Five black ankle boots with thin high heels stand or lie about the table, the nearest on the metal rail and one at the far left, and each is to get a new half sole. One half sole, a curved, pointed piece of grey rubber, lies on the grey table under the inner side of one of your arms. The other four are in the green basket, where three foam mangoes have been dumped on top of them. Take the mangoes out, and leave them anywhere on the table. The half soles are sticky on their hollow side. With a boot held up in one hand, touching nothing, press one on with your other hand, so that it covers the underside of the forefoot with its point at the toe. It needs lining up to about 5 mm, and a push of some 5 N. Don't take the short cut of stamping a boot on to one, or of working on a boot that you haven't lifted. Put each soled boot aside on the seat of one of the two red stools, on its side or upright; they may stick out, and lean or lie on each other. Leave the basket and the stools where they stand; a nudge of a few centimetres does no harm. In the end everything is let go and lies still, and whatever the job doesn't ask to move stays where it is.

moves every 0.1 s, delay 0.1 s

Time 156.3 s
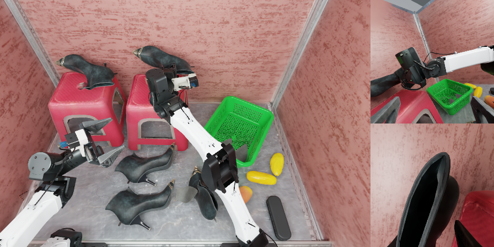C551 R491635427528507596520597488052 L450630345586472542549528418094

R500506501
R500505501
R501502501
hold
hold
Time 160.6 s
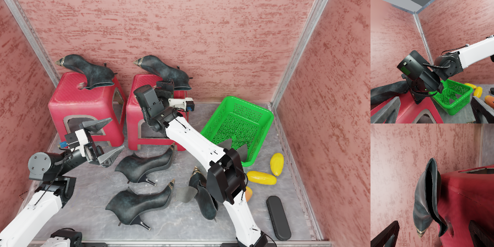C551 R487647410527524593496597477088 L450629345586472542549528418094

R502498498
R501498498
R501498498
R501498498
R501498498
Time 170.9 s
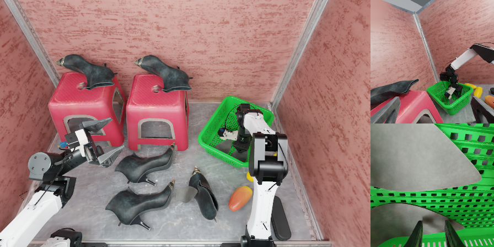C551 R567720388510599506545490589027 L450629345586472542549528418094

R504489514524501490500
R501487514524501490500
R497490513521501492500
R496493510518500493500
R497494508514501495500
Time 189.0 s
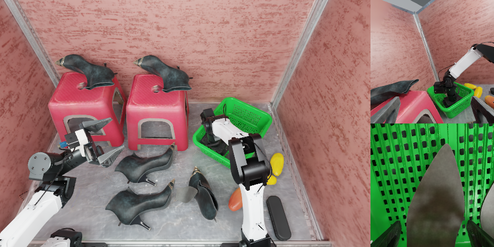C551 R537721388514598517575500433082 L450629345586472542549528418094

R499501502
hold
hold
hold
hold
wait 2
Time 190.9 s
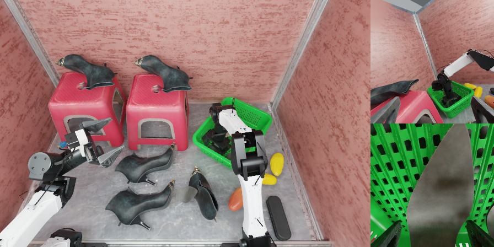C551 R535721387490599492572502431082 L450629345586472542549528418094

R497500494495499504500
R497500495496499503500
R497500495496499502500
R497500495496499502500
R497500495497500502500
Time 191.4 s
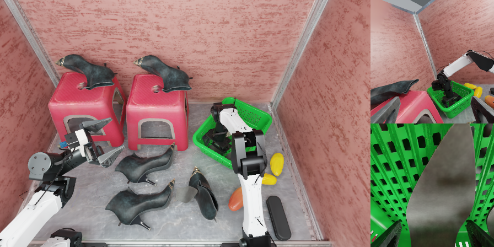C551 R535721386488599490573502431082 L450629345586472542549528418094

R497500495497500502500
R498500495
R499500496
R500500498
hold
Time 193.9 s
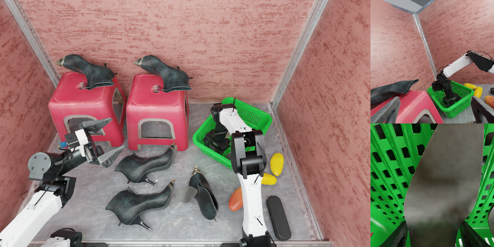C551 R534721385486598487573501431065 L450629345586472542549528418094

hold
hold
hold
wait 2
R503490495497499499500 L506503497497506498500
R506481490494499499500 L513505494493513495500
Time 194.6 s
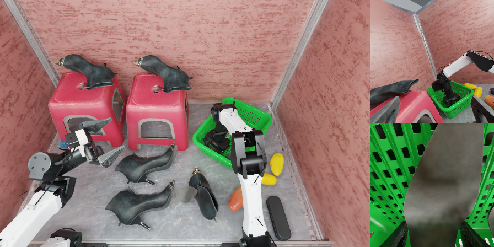C551 R534721385486598487573501431065 L450629345586472542549528418094

R508463497496498500500 L523521492484521494500
R510447506499497502500 L530536490477528493500
R501435517510487509500 L535549492471527494495
R492433519518478515500 L538553496469524495495
R478442506519469518500 L540536496477516497495
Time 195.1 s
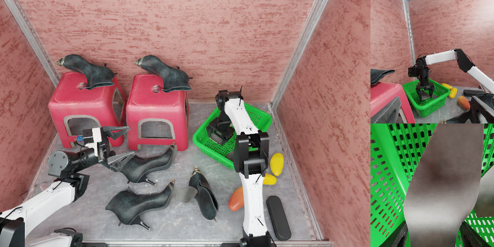C551 R536703393482598497578513438065 L462645346594476525525496403090

R468439499522463519500 L540520499486510499500
R460436493526460520500 L530502497495505499500
R457438489527458520500 L520494500499503499500
R453447483527457519500 L510494503
R450454482528456518500 L505497504
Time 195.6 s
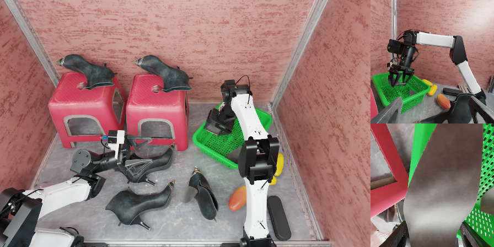C551 R528686391463592509589538477065 L473650343596478516513484402088

R450459478528456518500 L503500505
R451457478530456518500 L502500504
R452456476532457518500 L502500504
R453456473533457519500 L502499503
R454458469534458519500 L502499503
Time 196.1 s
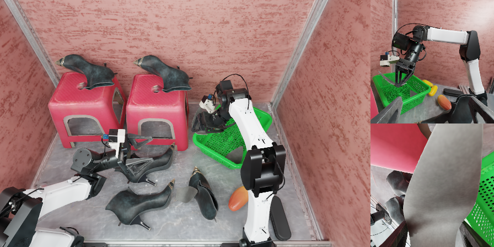C551 R513676381443581510579552534065 L473649344596478517513484402088

R455459468534458520500 L502499501
R457461465534459520500
R458461463535459521500
R461463460535460522500
R462463458536460523500
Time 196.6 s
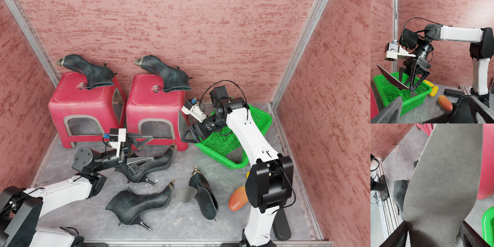C551 R499667367424565503538540584065 L474649345596478517514484402088

R465465456535462523500
R467466455534463524500
R472470458529468522500
R476472463524473520500
R483477471516480515500
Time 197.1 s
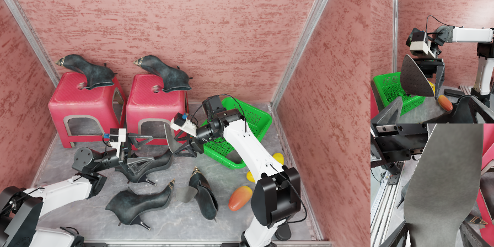C551 R489662352414550490495511599065 L474649345596478517514484402088

R487481478510486512500
R491483485506491509500
R493485488503494507500
R494484490502495507500
R494484490501495507500
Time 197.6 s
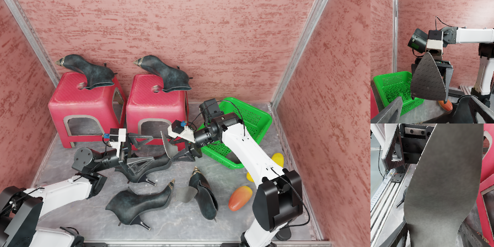C551 R487661349413547487487503599065 L474649345596478517514484402088

R494484490501495506500
R495484490501496506500
R496486492501497505500
R497488495500498504500
R498493498
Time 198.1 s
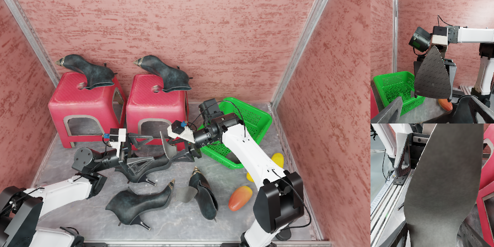C551 R486658347411544485484501599065 L474649345596478517514484402088

R499498500
hold
R499500502
R500500502
R500501502
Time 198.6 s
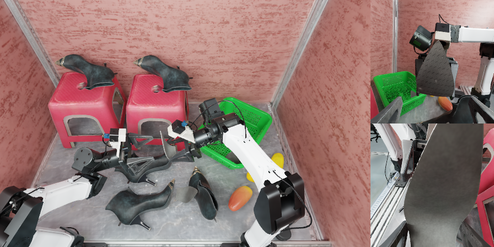C551 R486656346411542484482501598065 L474649345596478517514484402088

R500502501
R500503501
R500503501
R500503501
R500503501
R500503501
R500503501
R500502501
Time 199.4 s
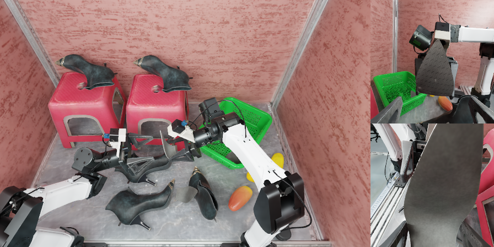C551 R486656346411542484482501598065 L474649345596478517514484402088

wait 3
L503501503499499500500
L506501506498497500500
L512498507499497500500
L516497507499497501500
L517497507
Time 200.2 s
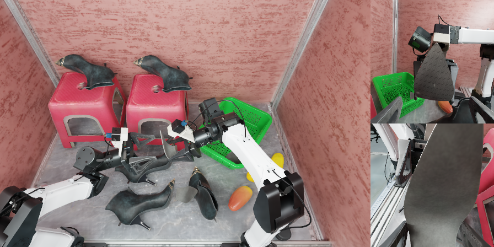C551 R486656346411542484483501598065 L476648345596478517514484402088

L516500507499498501500
L512503506
L509505506499499501500
L504505505
L502504504
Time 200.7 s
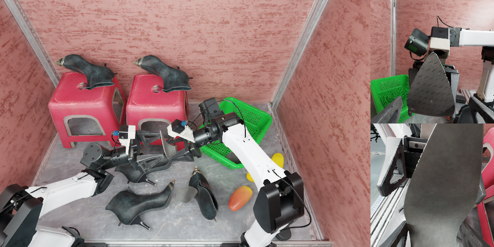C551 R486657346411542484483501598065 L482646345596477517514485402088

L501504503
L501504503
L501504503
L501503503
L501503502
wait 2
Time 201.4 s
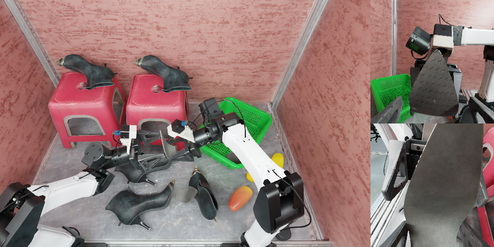C551 R486657346411542484483501598065 L482647346596478518515484402088

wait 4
L501499500500501500500
L502500500
L502500501
hold
hold
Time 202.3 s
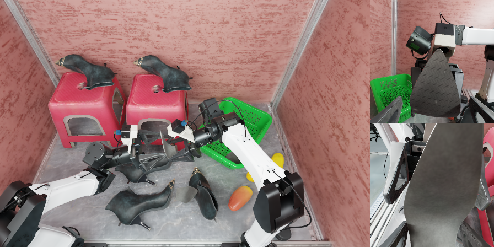C551 R486657346411542484483501598065 L483647347596478518515484402088

hold
L500499498
L500499498
L500499498
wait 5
L500499499500501500495
L500499499500501500495
L500499500500500500493
L500498500500500500493
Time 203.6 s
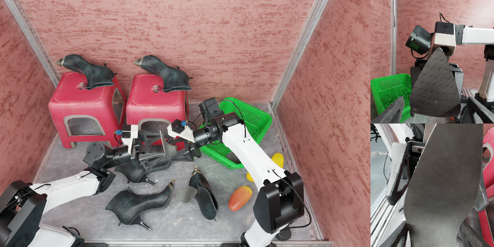C551 R486657346411542484483501598065 L483647346596478517514484402082

L500498501500500499493
L500499500500500500493
L500499500500500500493
L500500501500500500493
L500500501500500500493
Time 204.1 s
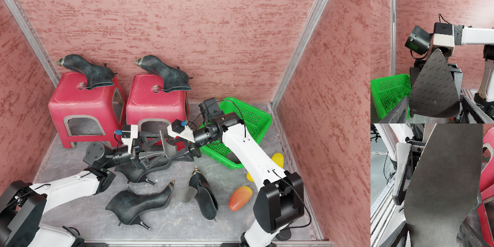C551 R486657346411542484483501598065 L483647346596478517514485402069

L500500500500500500493
L500500500500500500493
L500500501500500500495
L500500501500500500495
L500500500500500500506
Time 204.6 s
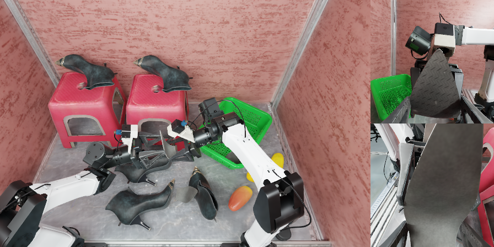C551 R486656346411542484483501598065 L483647346596478517514485402065

hold
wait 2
R500500500501500500530
R500500500501500500530
R500500500501500500518
hold
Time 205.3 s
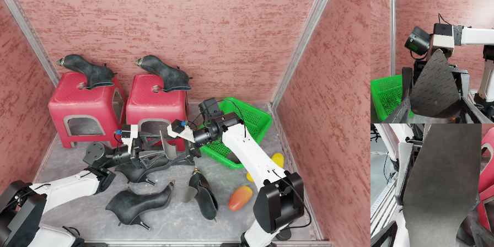C551 R486656346411542484483501598093 L483646346596478516513485402065

hold
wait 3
R510498494498498500500
R520496488497496499500
R534491490496497496500
R545486495496498495500
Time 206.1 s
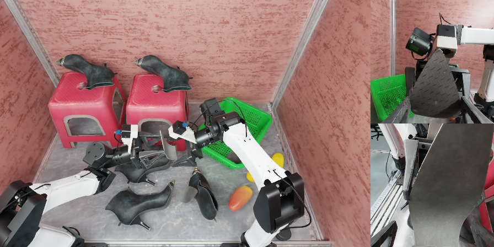C551 R489656345412544483481501598093 L483646346596478516513485402065

R546495493492507481500
R545507487486514467500
R532517468483519459500
R523518455483523456500
R518518446486526459500
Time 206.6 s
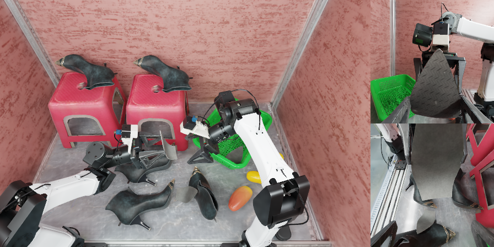C551 R502655344426566489495511599093 L483646346596478516513485402065

R521520448488531461500
R526523458491537465500
R528523466495540468500
R531520472500542473500
R532516477506543478500
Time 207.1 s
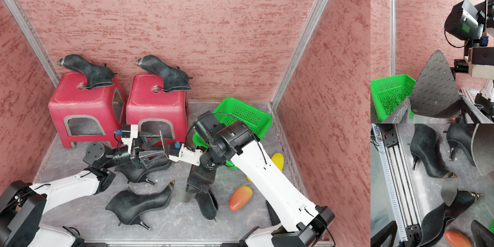C551 R506661321461592500533513593093 L483646346596478516513485402065

R534513482510543483500
R535511487513543487500
R535509492516542492500
R535508494517540495500
R532507496516533498500
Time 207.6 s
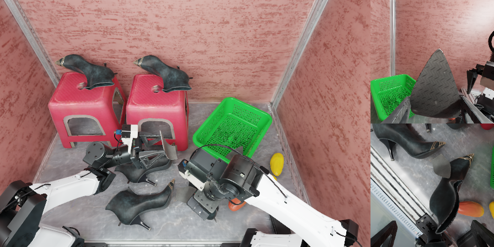C551 R515666310481595525568494573093 L483646346596478516513485402065

R530506497514526499500
R523506499511517499500
R517505500507510498500
R512503503505507498500
R509502505504505497500
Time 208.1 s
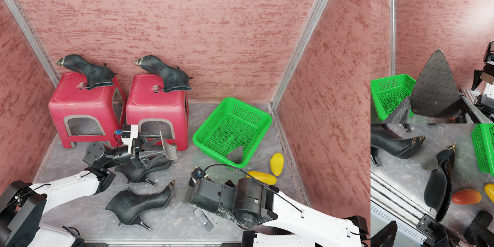C551 R521667307485592537579488561093 L483647346596478516513485402065

R508502504503504497500
R508502504503503497500
R508502504503502497500
R508502504503502497500
R507501503502502497500
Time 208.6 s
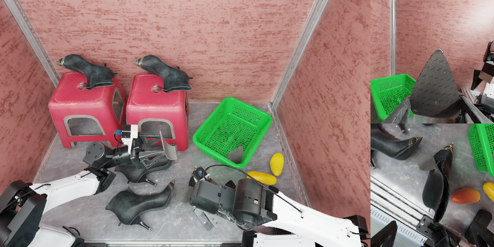C551 R522668307486591539580487558093 L483647346596478516513485402065

R505500502
R503500501
hold
hold
hold
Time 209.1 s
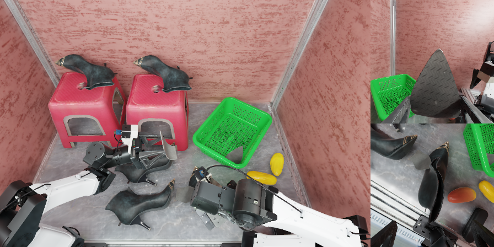C551 R523668308489591540581484557093 L483647346596478517513485402065

hold
R492505503500499504500
R485510506500498509500
R483520512501498509500
R482527517501498510500
R481532519501497508500
R480533520501497507500
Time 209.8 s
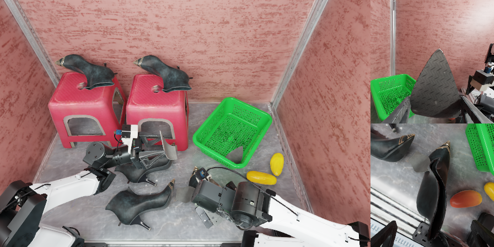C551 R523678312488590541583486555093 L483647346596478517513485402065

R481528518501496505500
R484525516500497505500
R488517511500498504500
R491513507499498503500
R491506504500498503460
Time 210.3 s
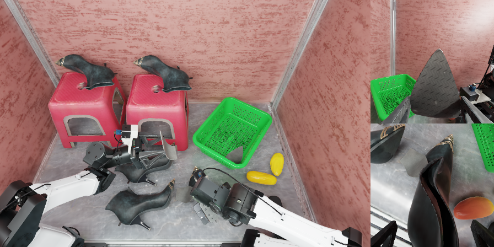C551 R522689316489591540583486554093 L483647346596478517513485402065

R491502503500498503460
R492500502500498503460
R493500503500498503460
R494499504500499502460
R493499503500498502460
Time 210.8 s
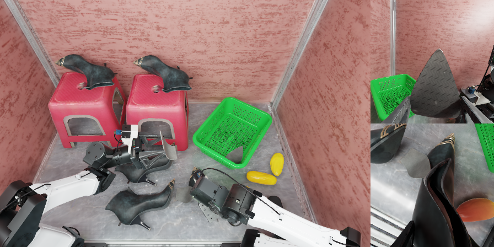C551 R522690316488591540583487555047 L483647346596478517513485402065

R493499503500499502460
R493499503501499503490
R493498503501499503490
R493498503501499503490
R494499503
R494498503501499503490
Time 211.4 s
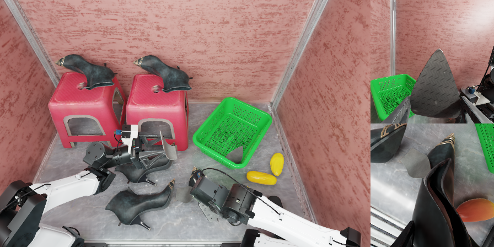C551 R522690316488591539582487555047 L483647346596478517513485402065

R494498502501499503490
R493499502501500503490
R493499502501500503490
R494499502501500503490
R495498502
